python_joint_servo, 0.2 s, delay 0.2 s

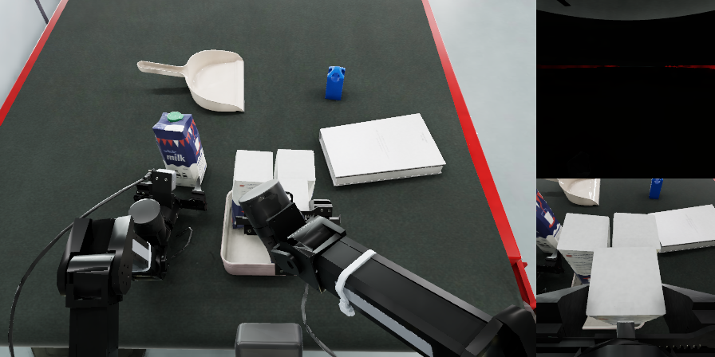R joints 41 103 78 -22 31 -152, 424 -10 202, 76 -1 -64, -1 -100 0, 68. L joints 3 152 77 68 12 2, 612 239 36, 98 -17 -11, 17 99 0, 85. Camera -2 -1 853, 60 3 -80, 2 -100 -3
right.servo_j([0.710, 1.796, 1.369, -0.379, 0.542, -2.649])
right.gripper.move(0.068)
left.servo_j([0.044, 2.647, 1.344, 1.192, 0.212, 0.033])
left.gripper.move(0.085)

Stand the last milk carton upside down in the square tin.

right.servo_j([0.708, 1.799, 1.334, -0.339, 0.539, -2.651])
right.gripper.move(0.062)
left.servo_j([0.034, 2.673, 1.403, 1.149, 0.194, 0.042])
